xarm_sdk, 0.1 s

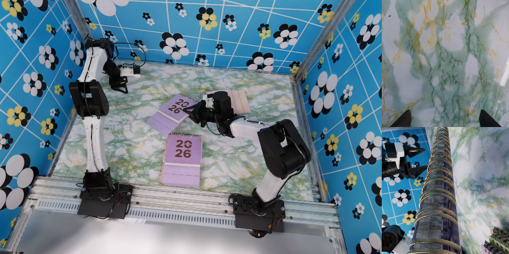R 339 19 142, 31 88 -37, -22 -31 -93, 13. L 492 333 89, 6 -27 -96, -97 -26 1, 70. Camera -160 -27 883, 50 2 -87, 9 -100 3
right.set_servo_cartesian([338.8, 18.9, 142.3, -111.6, 5.5, -21.9])
right.set_gripper_position(120)
left.set_servo_cartesian([491.7, 333.2, 88.9, 179.2, -15.8, -74.6])
left.set_gripper_position(629)

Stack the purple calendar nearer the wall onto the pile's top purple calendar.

right.set_servo_cartesian([341.5, 20.8, 169.0, -107.8, 2.7, -21.6])
right.set_gripper_position(0)
left.set_servo_cartesian([491.7, 333.1, 88.7, 179.2, -15.8, -74.7])
left.set_gripper_position(635)
